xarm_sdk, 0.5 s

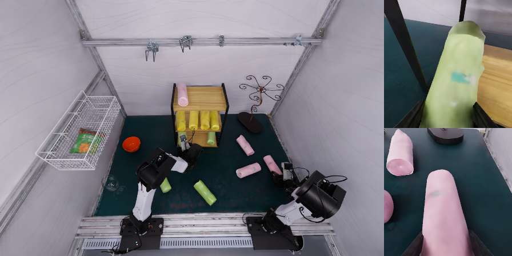R 260 -436 30, 88 9 -46, 9 -100 -1, 49. L 438 118 67, 89 30 -35, 33 -95 2, 51. Camera -133 60 892, 65 0 -76, -1 -100 -1
right.set_servo_cartesian([260.2, -436.1, 30.0, -178.4, -62.7, 3.7])
right.set_gripper_position(452)
left.set_servo_cartesian([438.1, 118.2, 67.1, 176.6, -69.6, 22.2])
left.set_gripper_position(469)

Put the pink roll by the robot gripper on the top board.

right.set_servo_cartesian([258.5, -436.1, 26.7, -179.7, -61.7, 3.2])
right.set_gripper_position(60)
left.set_servo_cartesian([470.9, 116.9, 50.7, 178.7, -69.6, 18.7])
left.set_gripper_position(614)
